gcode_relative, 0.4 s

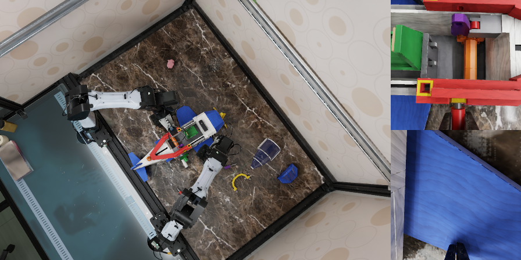R 341 -107 25, -15 31 -94, 22 -91 -34, 2. L 290 77 113, -3 -50 -86, -100 6 0, 12. Camera 262 -157 1346, 9 12 -99, 81 -59 0

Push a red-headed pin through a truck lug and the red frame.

T1 G91 G1 X0.4 Y0.0 Z-0.1 A0.0 B0.0 C0.0 S1.5
T2 G91 G1 X-1.2 Y15.1 Z-11.6 A4.5 B0.4 C1.9 S0.0
